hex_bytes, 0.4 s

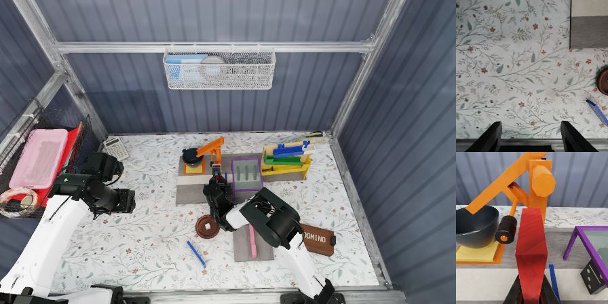R -50 853 565, -4 24 97, 100 0 4, 13. L -335 707 361, -1 96 29, 100 1 1, 60. Camera 925, -1 78 63, 100 1 0

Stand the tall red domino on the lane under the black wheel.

81775483E7CE82081FFFF80080080080080080052A
